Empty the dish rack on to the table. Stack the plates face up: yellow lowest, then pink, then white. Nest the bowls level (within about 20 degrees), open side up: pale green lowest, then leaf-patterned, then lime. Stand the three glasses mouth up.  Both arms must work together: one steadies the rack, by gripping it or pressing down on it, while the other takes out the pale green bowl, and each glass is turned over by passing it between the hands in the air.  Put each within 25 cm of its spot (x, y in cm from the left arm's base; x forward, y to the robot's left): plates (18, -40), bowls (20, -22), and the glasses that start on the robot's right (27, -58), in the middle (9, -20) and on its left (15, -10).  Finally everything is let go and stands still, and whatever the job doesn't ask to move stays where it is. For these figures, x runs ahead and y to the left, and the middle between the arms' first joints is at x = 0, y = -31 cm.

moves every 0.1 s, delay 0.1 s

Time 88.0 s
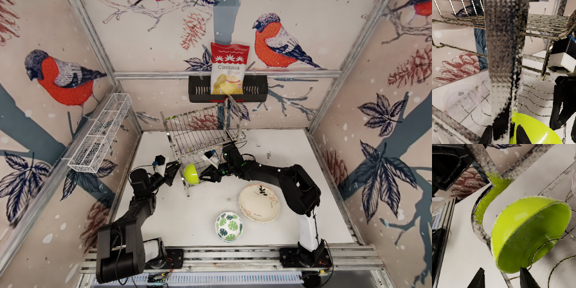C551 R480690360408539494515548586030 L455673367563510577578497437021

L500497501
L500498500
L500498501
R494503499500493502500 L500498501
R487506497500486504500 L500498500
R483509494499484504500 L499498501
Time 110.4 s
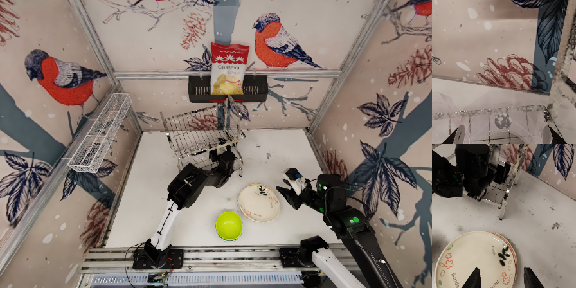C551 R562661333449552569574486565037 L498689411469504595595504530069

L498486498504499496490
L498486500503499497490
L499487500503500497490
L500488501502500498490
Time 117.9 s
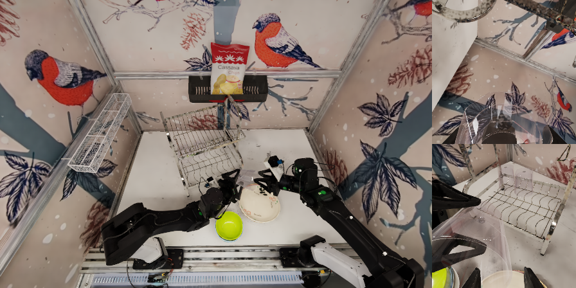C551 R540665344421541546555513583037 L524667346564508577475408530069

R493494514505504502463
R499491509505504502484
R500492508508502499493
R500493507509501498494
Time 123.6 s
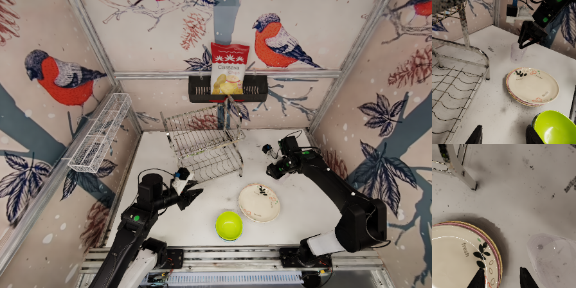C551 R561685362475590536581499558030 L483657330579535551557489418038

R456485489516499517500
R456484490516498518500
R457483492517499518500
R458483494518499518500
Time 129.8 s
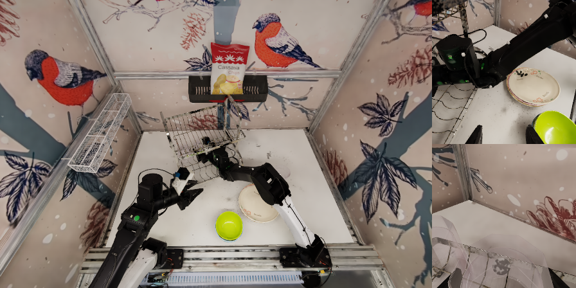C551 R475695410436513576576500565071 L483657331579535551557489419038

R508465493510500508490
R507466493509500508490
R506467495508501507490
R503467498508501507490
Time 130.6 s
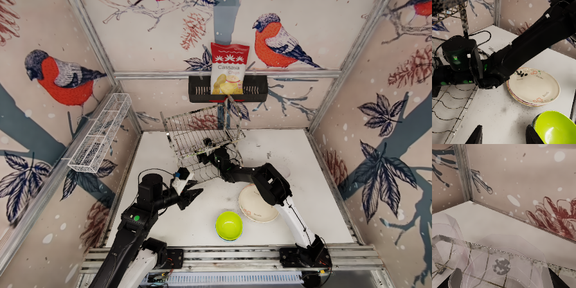C551 R477694408436512576576500565071 L483657331579535551557489419038

R501468500507500506490
R500469501507500507490
R500469501507500507490
R499470502507500506490
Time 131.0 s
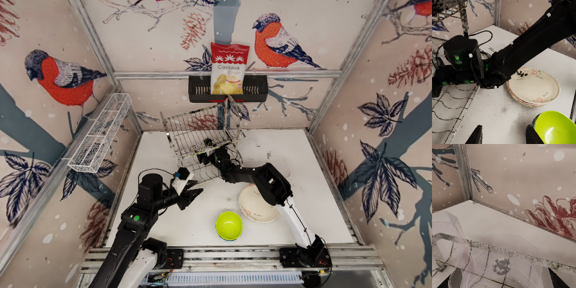C551 R477694408436512576576500565071 L483657331579535551557489419038

R500471502507500506490
R500475501506500505490
R500482501504501504490
R500491501502501502490
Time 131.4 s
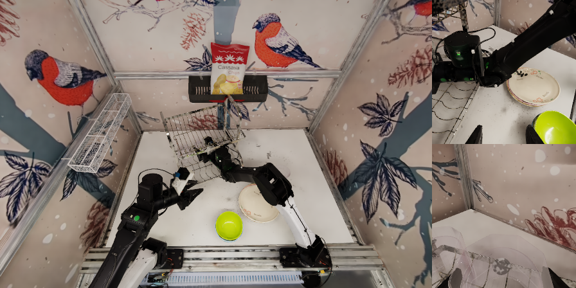C551 R477688408435505576576500565071 L483657331579535551557489419038

hold
R499504501
R499505501
R498505501
R499504501
R499504501
R498504500
R498504500
R499504500
R499504500
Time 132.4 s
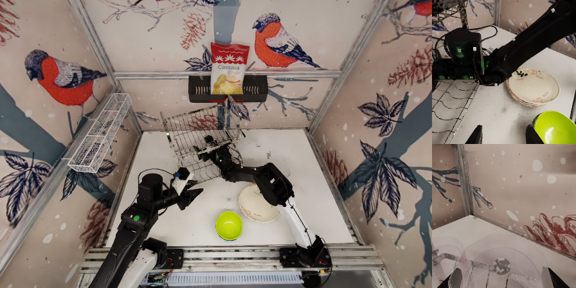C551 R477686408436502577577500564071 L483657331579535551557489419038

R499505500
R499505500
R499504500
R499504500
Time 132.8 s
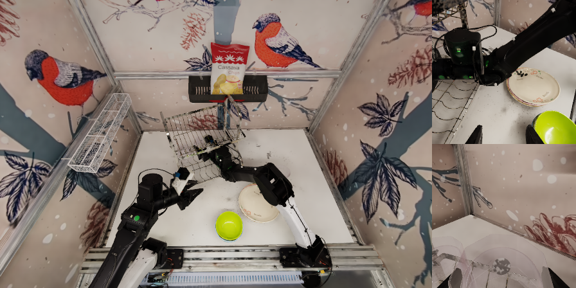C551 R477686408436503577577500564071 L483657331579535551557489419038

R499504500
R506504487500500500490
R512504475501501501490
R516504463501504501490
R516492458503508502490
R515475458506511505490
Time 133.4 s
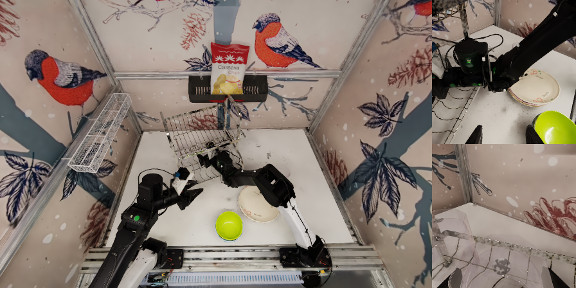C551 R480694401438509578578500562071 L483657331579535551557489419038

R516471459506513506490
R518472460505513506490
R518477459503512504490
R521475464502509503490
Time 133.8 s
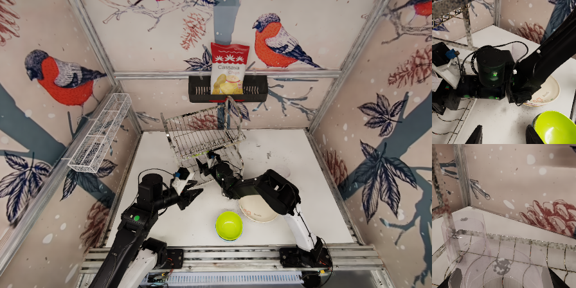C551 R481689387445505583583498555071 L483657331579535551557489419038

R524468470502507503490
R521470484490506524490
R516477493478505544490
R511492498467503560490
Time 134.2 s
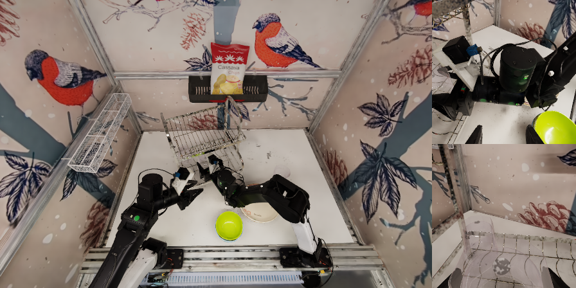C551 R484681378449502586586508551071 L483657331579535551557489419038

R508503498461501566490
R507504497458500570490
R506504497457499573490
R506504497457499574490
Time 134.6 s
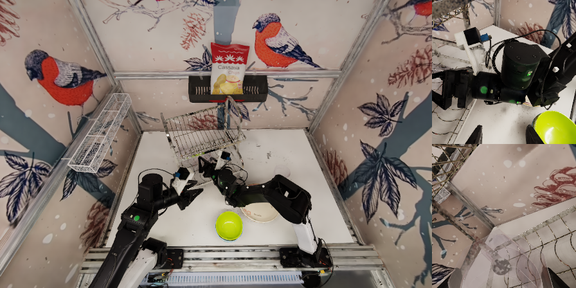C551 R485679379451501587562571534071 L483657331579535551557489419038

R506504497457499574490
R512499486467498555490
R518494476477497536490
R523488466485496521490
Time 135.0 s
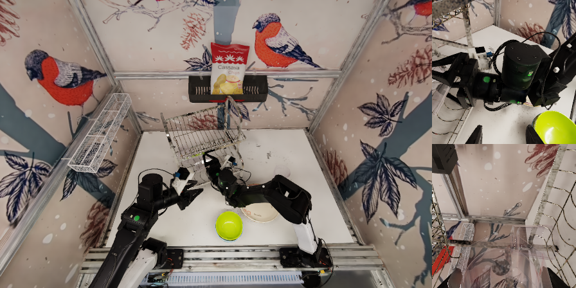C551 R487680377450503587506600500071 L483657331579535551557489419038

R523479464490496515490
R522479464492496511490
R523488464492496508490
R523499464491496504490
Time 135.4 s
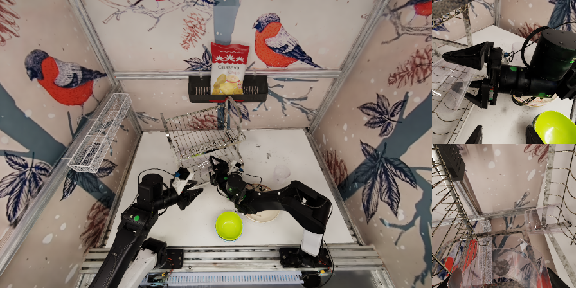C551 R493671367447501585487599491071 L483657331579535551557489419038

R523505464490496502490
R522508464490495502490
R523508463490495503490
R517511475492497501490
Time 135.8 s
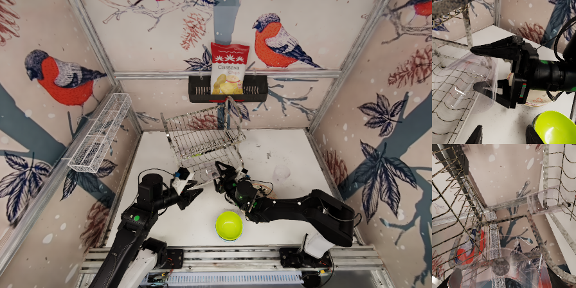C551 R498666355442502582481597484071 L483657331579535551557489419038

R515513477492498500490
R514515479493498499490
R516517477493498498490
R514516484494498498490
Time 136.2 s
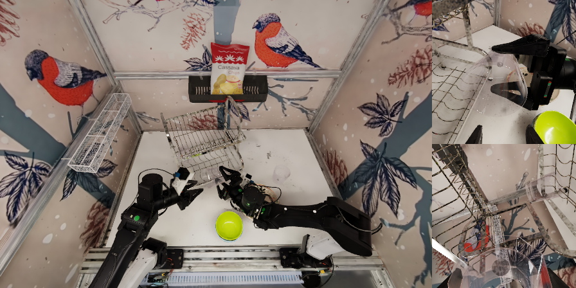C551 R502664347439503579477595478071 L483657331579535551557489419038

R512515487495499498490
R511517488495499497490
R511519487495499497490
R510517488496499497490
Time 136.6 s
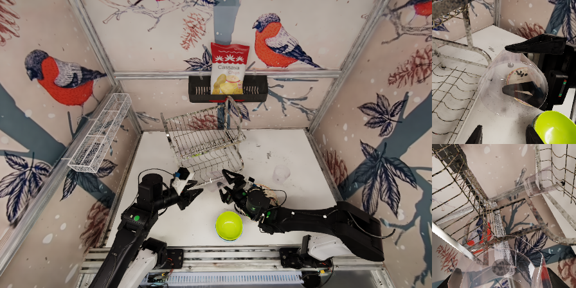C551 R504663343437504578474593475071 L483657331579535551557489419038

R510516490496499497490
R510516490496499497490
R510517490496499496490
R509518491496500496490
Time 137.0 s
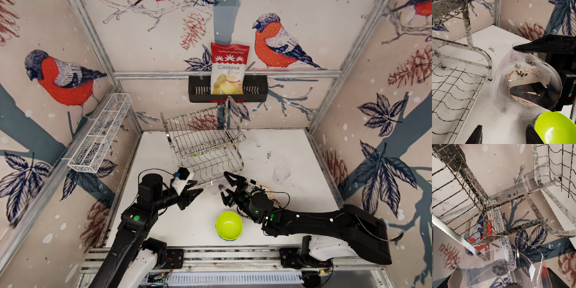C551 R505663340436504577473592473071 L483657331579535551557489419038

R507519494497500495490
R506520496497500495490
R506520498497500495490
R506519498498501495490
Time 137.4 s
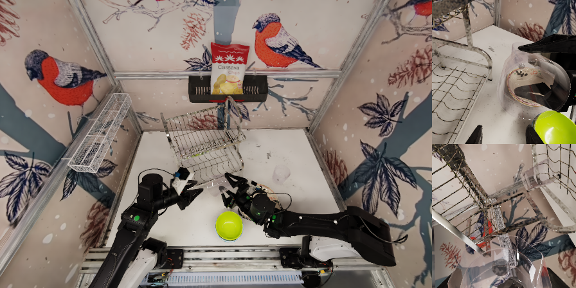C551 R506662339436504576472592472071 L483657331579535551557489419038

R506519498498500495490
R506518498498500495490
R505515499499500496490
R503508500
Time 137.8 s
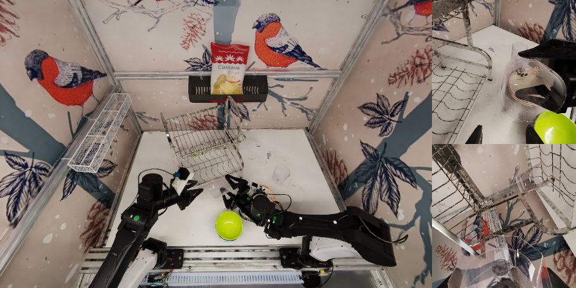C551 R507666338436507576475592470071 L483657331579535551557489419038

R501502500
hold
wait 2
L509505506499501501500
L518510512
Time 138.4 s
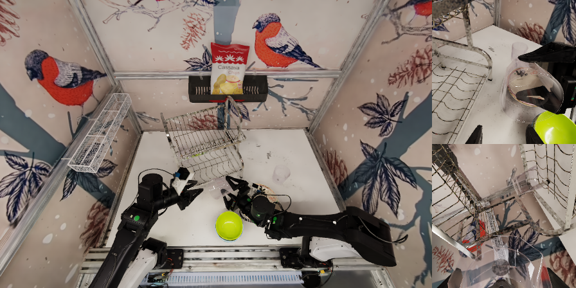C551 R507667338436509576476592470071 L483657331579535551557489419038

L525514518498501501500
L526515523
L525511525501497500500
L525507525503496499500
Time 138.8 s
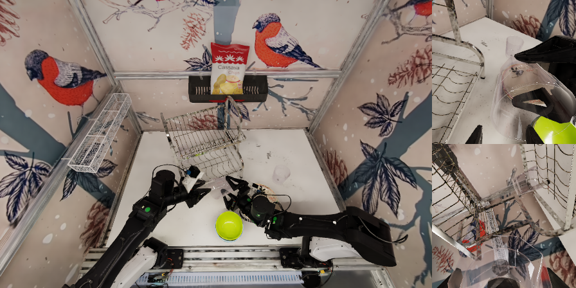C551 R507667338436509576477592470071 L491664334580540545553486417038

L516501520504496498462
L507495514505496498462
L501493509505496498483
L501493505507500500492
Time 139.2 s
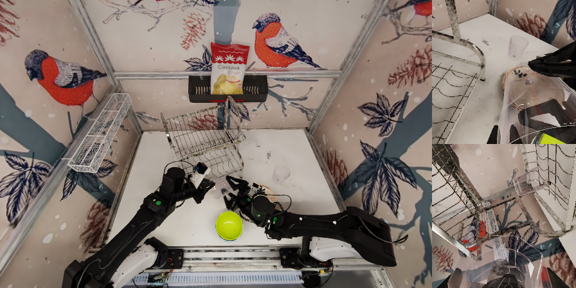C551 R508667338436508577477593471071 L496667338579540546556482419009

L501494504508500501492
L501494504508501501493
L501494504508501501493
L501494503508501501493
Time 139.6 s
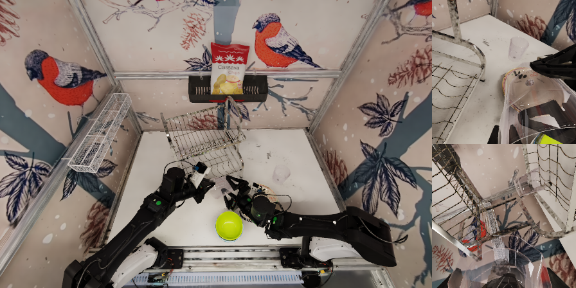C551 R508667338437508577477593472071 L496667339579540546557481420008

R500516499496500496520 L504481504512502498493
R502531498493499490520 L506467505515503494493
R501530498493499490518 L497465499514503495494
R502529498496499489500 L486469493505500494500
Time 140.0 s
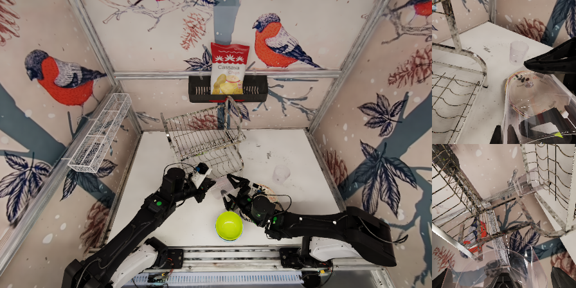C551 R508667338436508577476592470089 L497664339580536548554491416005

R502528498497500488500 L479471485501500493500
R503528499497500487500 L476472481498501493500
R503529499497501487500 L477473479496502493496
R504530500497501486500 L478475477494503493496
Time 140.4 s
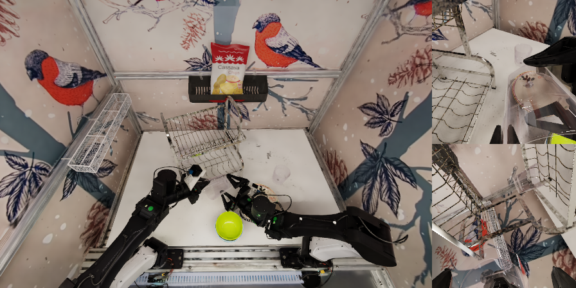C551 R507667338435508576475592469090 L490660337578534552556499417005

R504527500513498469500 L482485475489501498496
R503523500529495454500 L486493473483500503496
R502517500542492442500 L488502472479498507496
R501512500548490437500 L486509473476495510496
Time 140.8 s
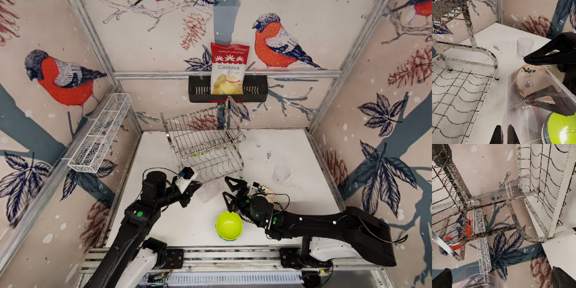C551 R508671337436514576499598481090 L483659333576539552557499418005

R501510500552489434500 L483516474475493512496
R501509500553489432500 L482518474474491513496
R501508500554488432500 L480518475475490514496
R501508500555488432500 L480518475475489514496
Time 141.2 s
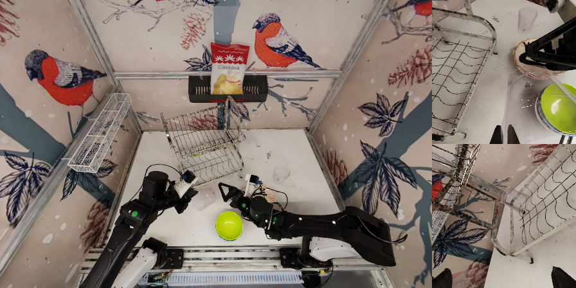C551 R508672337437515576553579529090 L479664327566559547560497420005

R494508512544491447495 L479517475475488514496
R487509523533492463495 L478516474476487514496
R481508533524493476500 L478515473476486514496
R475496536521492486500 L477516473476484514496
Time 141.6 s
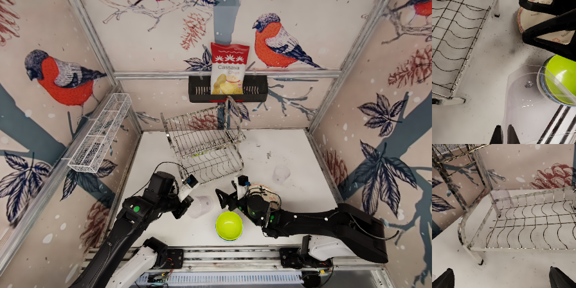C551 R507678341438520576578526556086 L474672322550578538563498423005

R469486534519491494500 L477516473476483514496
R468484532517492497500 L477517473476482515496
R468488531515493498500 L477518473476482515496
R469491531513494499500 L477520473477481516496
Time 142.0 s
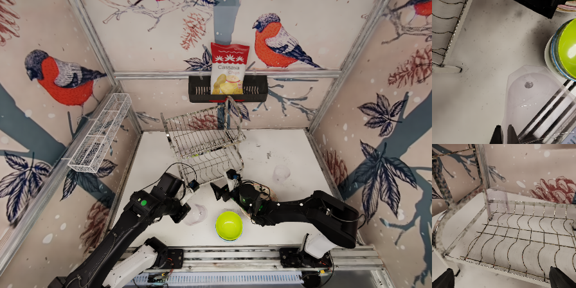C551 R500682353437518575577508563086 L469679317531591527568498427005

R468493531510494500500 L478525475477481516496
R468496530508495501500 L480530475478481517496
R470497527506496502500 L482535477479482516496
R473498523505497502500 L484534478481483514496
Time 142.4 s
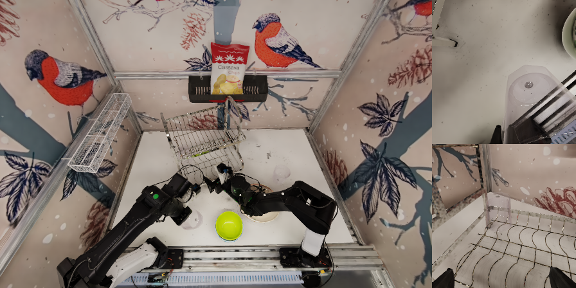C551 R492684363434515574575501566086 L465688314515598515572500431005

R478498519504498503500 L486527483484483511496
R485495513503499503500 L489516486488485507496
R487495512503499503500 L491513486490486505496
R488494512502499503500 L490511484490486505496
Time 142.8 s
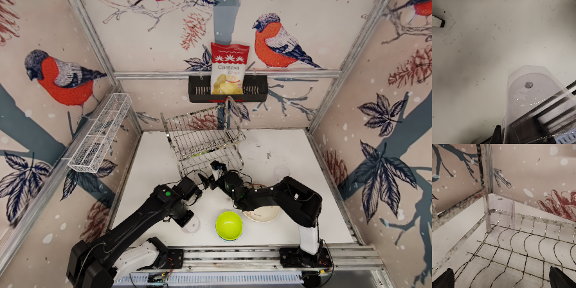C551 R486686368433514573574500567086 L464696313505600508575502434005

R488495513502499503500 L489512482489487505496
R489497512502499502500 L489511482489487506496
R490499510 L489511482489487506496
R490499510 L489510482489487506496
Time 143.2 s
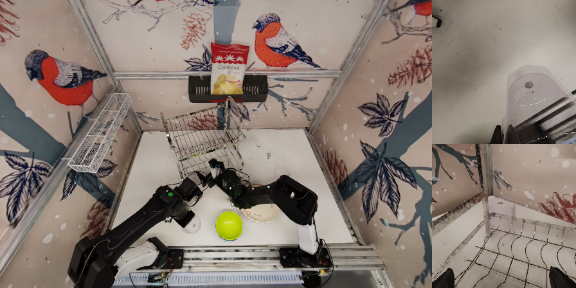C551 R483686371433513573574500568086 L464700313504600508576502435005

R490499509 L488510481489487506496
R491498509 L488508481489488506496
R494498507 L488505480489488505496
R496498506 L488503481489488505496
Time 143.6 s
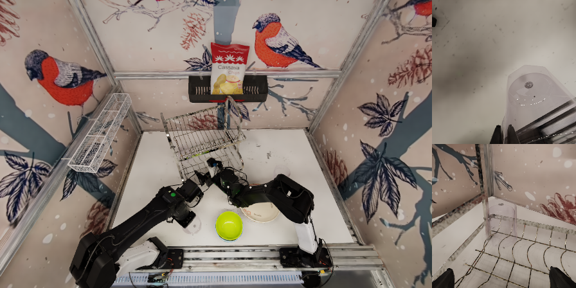C551 R481687373433512573574500568086 L465702314503600507576503435005

R496498505 L487501480489488505496
R496498504 L487501480489488505496
R496498504 L487501479489488505496
R496499504 L487501479489488505496
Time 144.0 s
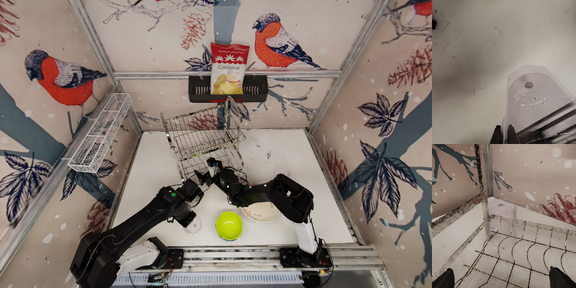C551 R481687373433512573574500568086 L465703314503600508576503435005

R497499503 L487501480489489505496
R498499502 L488500481490490504496
L491500484492493504496
L492499487494495503496
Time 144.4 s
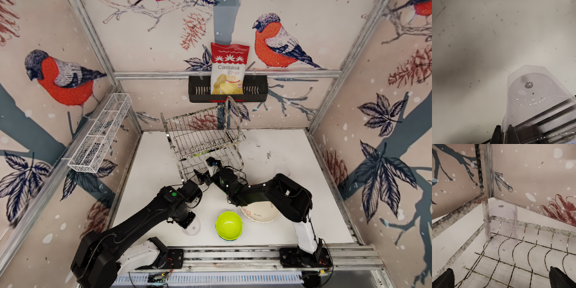C551 R480687374432511573573500568086 L464703312501600503580501440005

L494499491496497502496
L496499495
L498499498
hold
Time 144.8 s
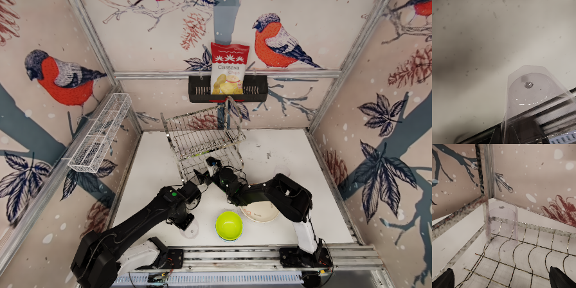C551 R480687374432511573573500568086 L462703309499600498582500443005

hold
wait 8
R492503509
R484507518
R477510526
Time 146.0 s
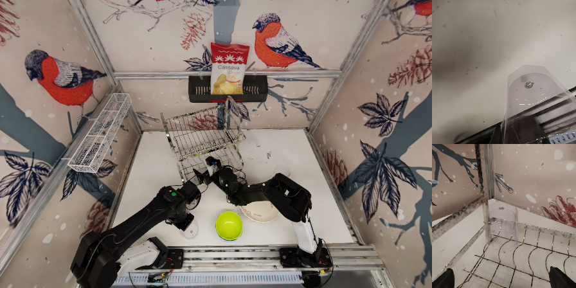C551 R479686375432510573573500568086 L462703309499600498582500443005

R476514526498500498500
R476515525497500497500
R476515524497499497500
R476517524497499496500 L501502501
